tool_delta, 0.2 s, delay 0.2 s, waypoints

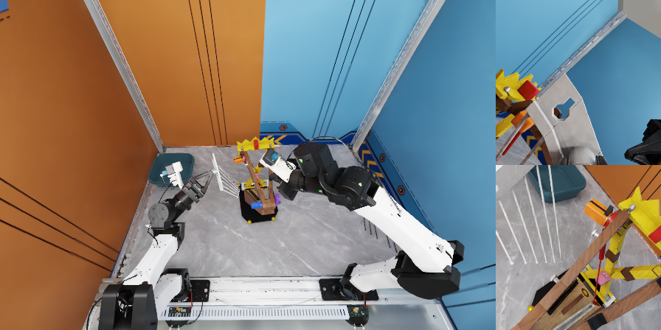R 70 505 376, -58 59 56, 52 -25 81, 0. L -134 531 410, 71 -36 61, 22 -70 -67, 17. Camera 876, -1 76 64, 100 1 0

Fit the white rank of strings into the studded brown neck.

R500499500499499501500 L481496526501501500483
